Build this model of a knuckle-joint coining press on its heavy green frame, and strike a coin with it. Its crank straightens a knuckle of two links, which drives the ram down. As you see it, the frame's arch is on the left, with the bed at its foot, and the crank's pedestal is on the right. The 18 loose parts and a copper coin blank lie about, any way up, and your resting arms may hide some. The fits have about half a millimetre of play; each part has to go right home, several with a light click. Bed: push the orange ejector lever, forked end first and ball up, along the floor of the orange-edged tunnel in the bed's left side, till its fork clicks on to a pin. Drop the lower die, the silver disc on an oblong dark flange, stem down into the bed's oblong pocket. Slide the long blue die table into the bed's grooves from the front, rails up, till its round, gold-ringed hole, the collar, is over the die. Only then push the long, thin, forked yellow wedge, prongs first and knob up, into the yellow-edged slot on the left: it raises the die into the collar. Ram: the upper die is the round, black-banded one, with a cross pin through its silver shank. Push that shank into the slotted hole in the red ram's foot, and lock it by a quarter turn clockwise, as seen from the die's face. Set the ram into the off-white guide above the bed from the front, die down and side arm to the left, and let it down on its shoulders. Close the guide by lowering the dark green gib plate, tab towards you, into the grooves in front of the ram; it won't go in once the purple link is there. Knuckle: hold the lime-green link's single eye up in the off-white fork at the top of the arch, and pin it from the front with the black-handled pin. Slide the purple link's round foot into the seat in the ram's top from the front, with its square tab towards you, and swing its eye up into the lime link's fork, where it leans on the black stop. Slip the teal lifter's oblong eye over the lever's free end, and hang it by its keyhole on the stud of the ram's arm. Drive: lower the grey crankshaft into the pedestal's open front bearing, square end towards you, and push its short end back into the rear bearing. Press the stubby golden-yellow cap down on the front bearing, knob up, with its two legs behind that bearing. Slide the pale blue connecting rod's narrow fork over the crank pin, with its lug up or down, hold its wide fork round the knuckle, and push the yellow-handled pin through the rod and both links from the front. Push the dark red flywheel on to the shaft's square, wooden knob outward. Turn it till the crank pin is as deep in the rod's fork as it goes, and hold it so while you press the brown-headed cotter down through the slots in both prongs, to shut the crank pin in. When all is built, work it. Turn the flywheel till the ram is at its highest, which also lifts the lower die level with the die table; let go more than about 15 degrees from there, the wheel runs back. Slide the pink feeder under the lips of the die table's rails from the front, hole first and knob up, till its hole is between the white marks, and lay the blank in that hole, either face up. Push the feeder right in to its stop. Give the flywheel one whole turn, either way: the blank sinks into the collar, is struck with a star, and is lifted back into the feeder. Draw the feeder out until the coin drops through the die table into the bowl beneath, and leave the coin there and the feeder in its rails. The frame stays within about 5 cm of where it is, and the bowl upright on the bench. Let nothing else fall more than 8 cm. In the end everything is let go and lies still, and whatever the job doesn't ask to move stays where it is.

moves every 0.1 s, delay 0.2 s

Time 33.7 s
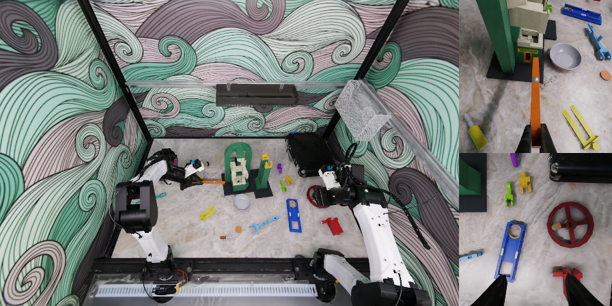C550 R596676341493587548599501514060 L469693365580559510521488403010

L507506507500500487491
L506508507501500487491
L505510507501500487491
L505511507503501488491
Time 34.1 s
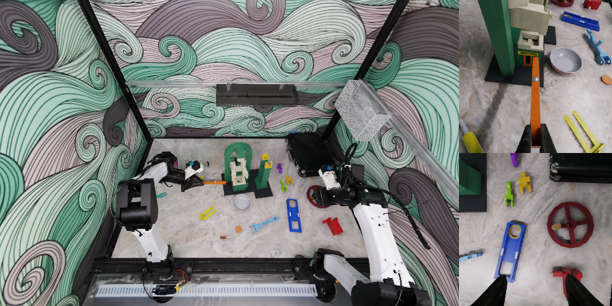C550 R596676341493587548599501514060 L470696366584554511521487403010

L505512508504501488491
L505513508505501489491
L504514508505501489491
L503514508506502490491
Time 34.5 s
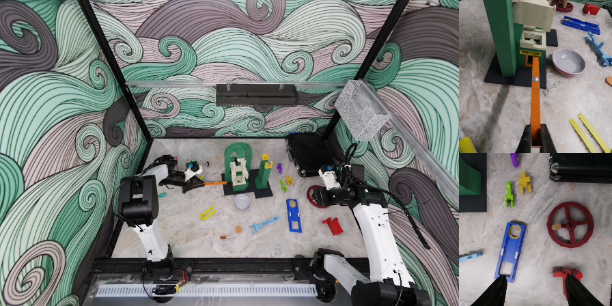C550 R596676341493587548599501514060 L470701367587548512520488403010

L503514509506502490491
L504514507506502491491
L505514506506502491491
L506513505506502492491
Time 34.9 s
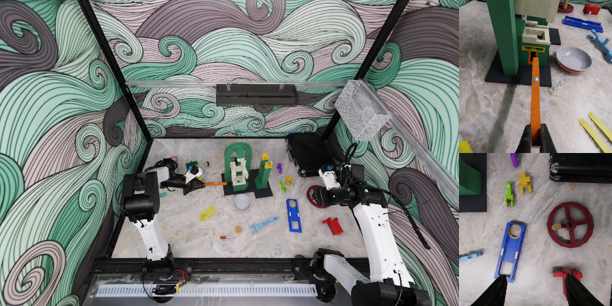C550 R596676341493587548599501514060 L470706368589544513518491402010

L507512506506502492491
L507511505505502493491
L508510505505502493491
L509510504504502493491
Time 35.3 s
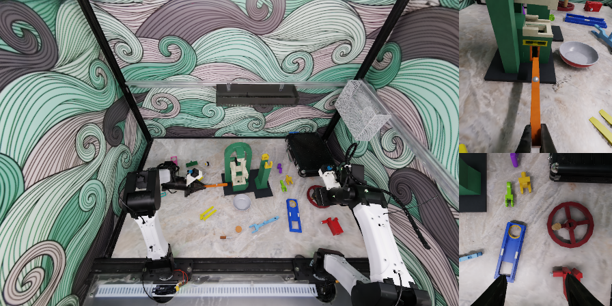C550 R596676341493587548599501514060 L471710370590542514517496402010

L510509503503502493491
L509506502502502493491
L511505501501502493491
L513504501500502494491
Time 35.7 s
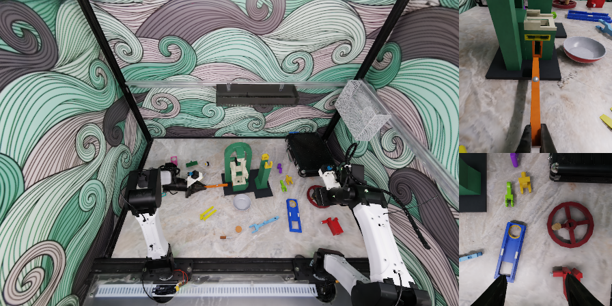C550 R596676341493587548599501514060 L471714371590540516517500401010

L515504500499502494491
L516504500498502494491
L513503500498501494491
L509502500498501494491
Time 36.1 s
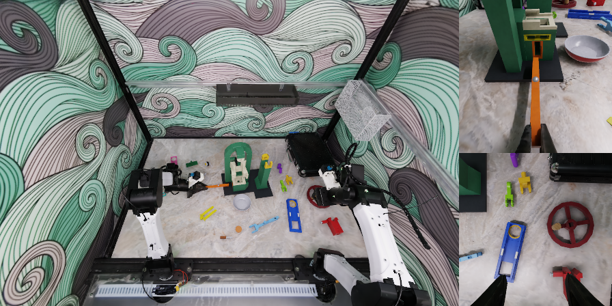C550 R596676341493587548599501514060 L473714371591539516516503401010

L507502499497501494491
L506501499497501494491
L506501498497501494491
L507501498497501494491
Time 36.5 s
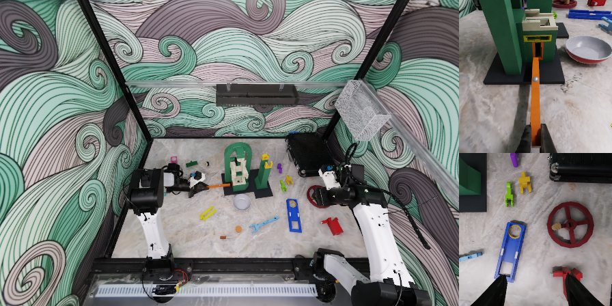C550 R596676341493587548599501514060 L474715371591539516517503401010

L506501498498501495491
L505500498499501497491
L502499499
hold
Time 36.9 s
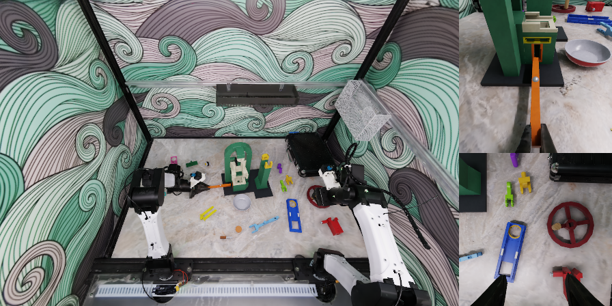C550 R596676341493587548599501514060 L476715371592535515516500401010

hold
hold
hold
hold
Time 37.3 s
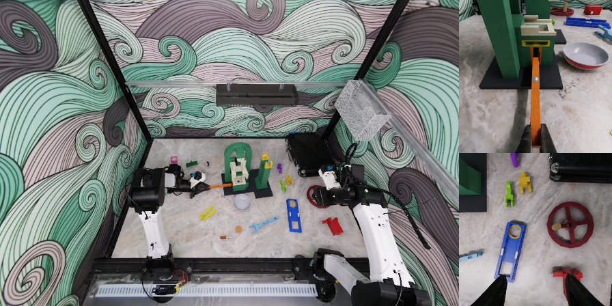C550 R596676341493587548599501514060 L476715371593534515516500401010

L501501500
L503501501500500500491
L503501501
L502501501
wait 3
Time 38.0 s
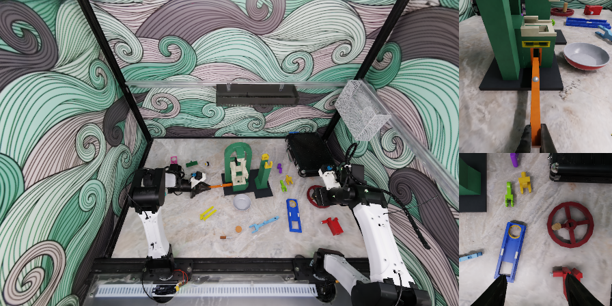C550 R596676341493587548599501514060 L477715371593534515516500401010

L501501500
L503501500
L504501500
L504500500
L504500501
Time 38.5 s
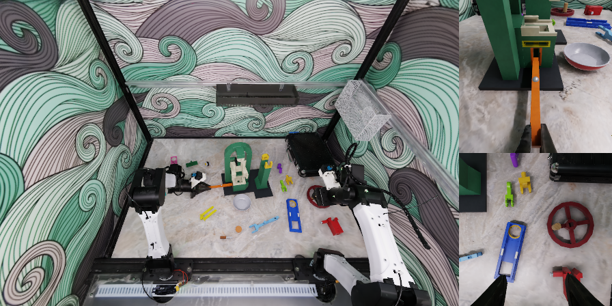C550 R596676341493587548599501514060 L477715371593534515516500401010

L503500501
L505500502
L506500502
L507500502
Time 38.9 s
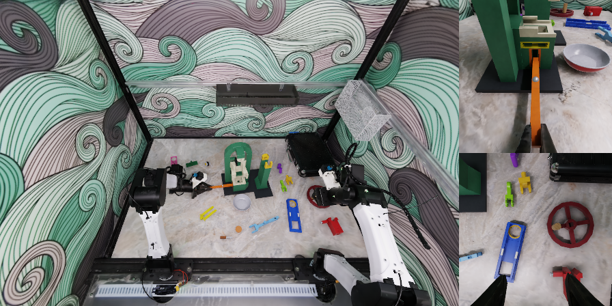C550 R596676341493587548599501514060 L478715371593534515516499401010

L508500502
L505500501
L503501501
hold
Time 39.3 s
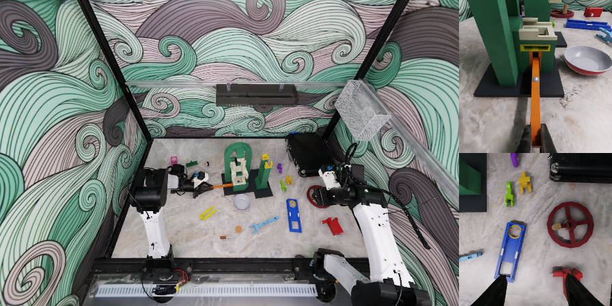C550 R596676341493587548599501514060 L480715372593533514516499401010

hold
hold
L504502501500500500508
L507504502
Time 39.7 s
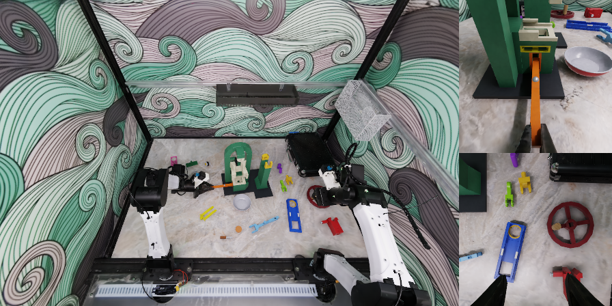C550 R596676341493587548599501514060 L481715372593533514516499401010

L510505502
L511507502
L511505502
L510504502
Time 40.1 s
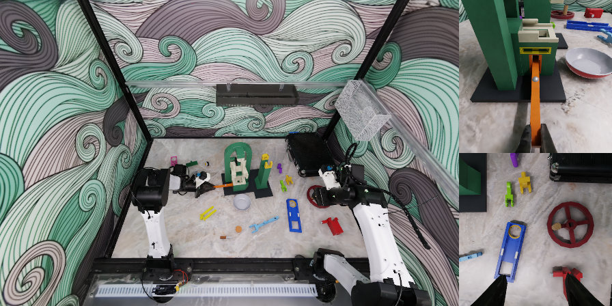C550 R596676341493587548599501514060 L483716372594532514515500401010

L509503502
L509503502
L509503502
L510502502
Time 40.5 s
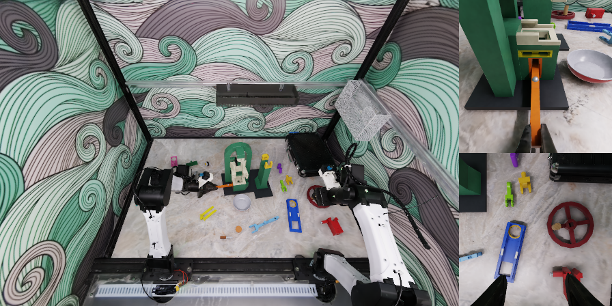C550 R596676341493587548599501514060 L486716373594532514515499401010

L507502501
L504502501
L501502501
L500502501
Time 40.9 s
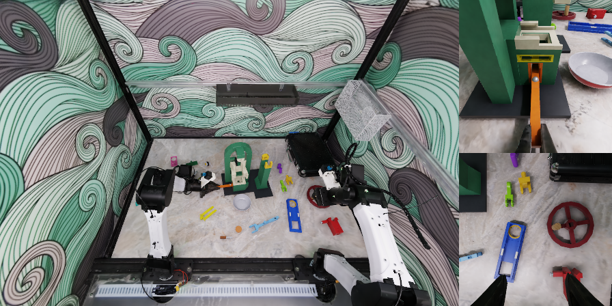C550 R596676341493587548599501514060 L488716373593533514515499401010

L500502501
L500502501
L500502501
hold
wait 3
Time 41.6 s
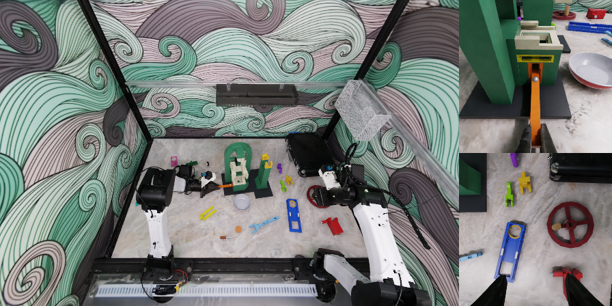C550 R596676341493587548599501514060 L489717373593532514515499401010

L504501501
L509501501501500500500
L512502502
L513501502
L513501502
L513501502
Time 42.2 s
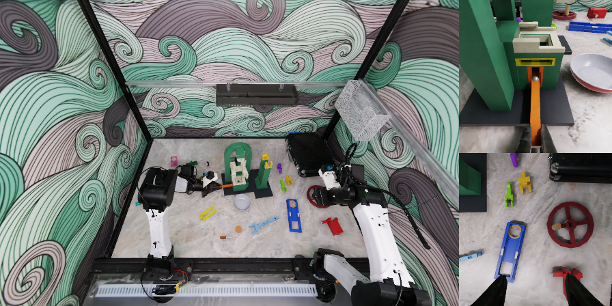C550 R596676341493587548599501514060 L492717374594532514515500401010

L511501502
L509501501
L507501501
L507501501
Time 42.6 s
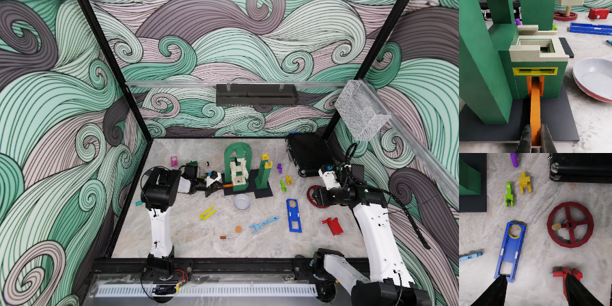C550 R596676341493587548599501514060 L495717374594532514515500401010

L507500501
L509500502
L510500501
L510499501502501500500
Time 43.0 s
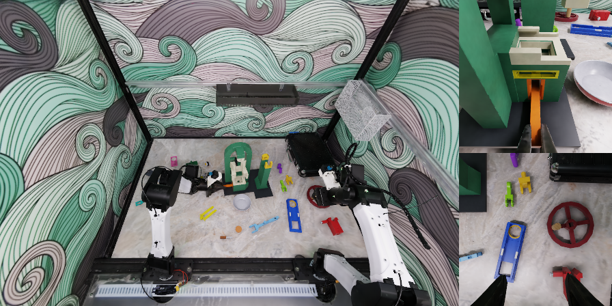C550 R596676341493587548599501514060 L496717374594532514515499401010

L509499500
L507498499
L506499499
L504499499
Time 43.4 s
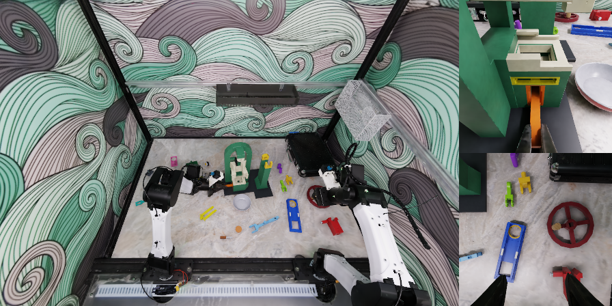C550 R596676341493587548599501514060 L498717374594532514515500401010

L504499499
L504499499
L504499499
L504498499
L504499499
L504499499
L504498499
L504499499
L504499499
L504499500
L504499500
L501499500
L499500501500500500500
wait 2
L499500501500500500520
L499500501500500500520
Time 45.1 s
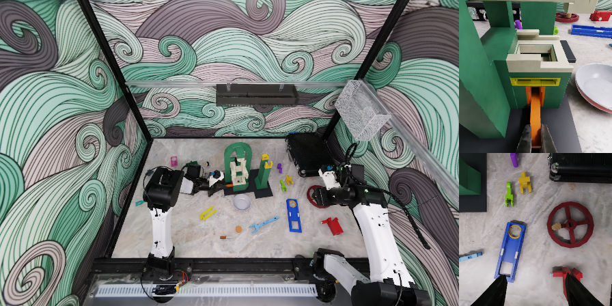C550 R596676341493587548599501514060 L498717374594532514515499401010

L498500502500499500513
L494498505
L494498505
L496498504
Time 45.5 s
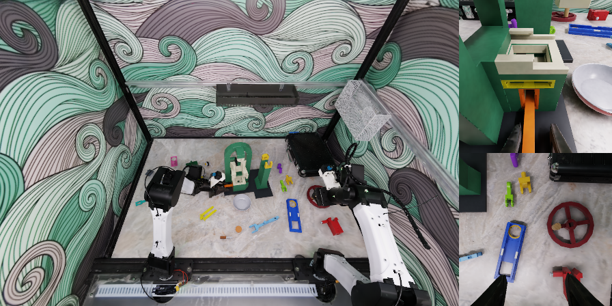C550 R596676341493587548599501514060 L500718373594533513514499401029

L496498504
L496498503
L498498502
L499498501
L500498501
hold
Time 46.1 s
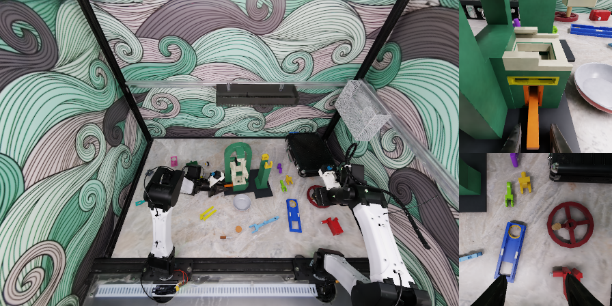C550 R596676341493587548599501514060 L499718374594533514515499401030

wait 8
L498498500
L496497500
L493496499
L490495498
L488494495
L487494493
L486494491
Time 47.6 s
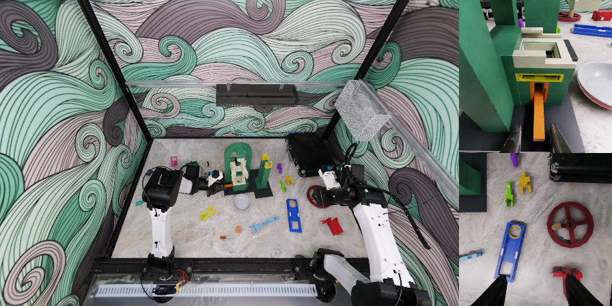C550 R596676341493587548599501514060 L496717375593533516517500402030

L486494489499504499500
L480487486498502501508
L474479484498499502508
L472471485498493505505
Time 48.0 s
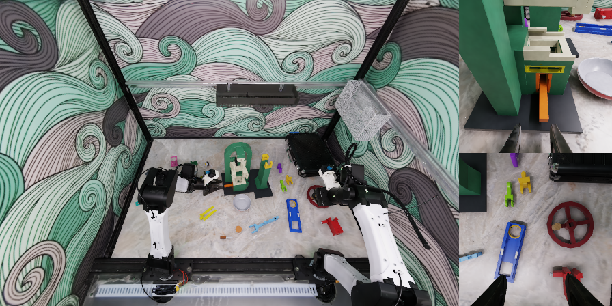C550 R596676341493587548599501514060 L490715375592534518519500402033

L473472485496487508500
L473484490493483509500
L471494497490479509500
L465504504487476507500
